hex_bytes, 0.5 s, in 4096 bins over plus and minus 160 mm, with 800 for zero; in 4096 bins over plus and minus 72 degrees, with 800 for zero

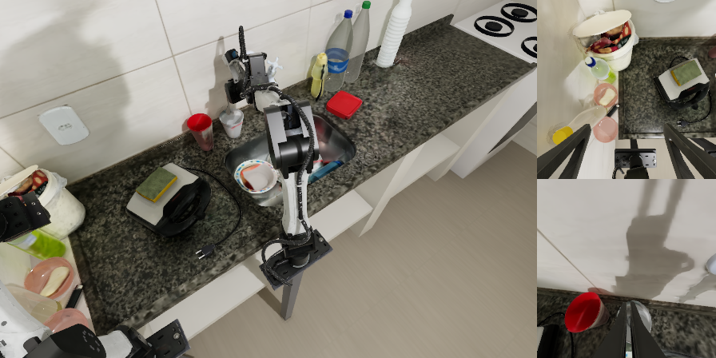R -144 613 805, -63 42 65, 74 10 66, 5. L -501 516 254, -27 86 42, 84 -1 55, 94. Camera 967, -1 82 57, 100 1 0

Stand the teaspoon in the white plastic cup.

57481D8F080C7C4816FFF800800800800800800013
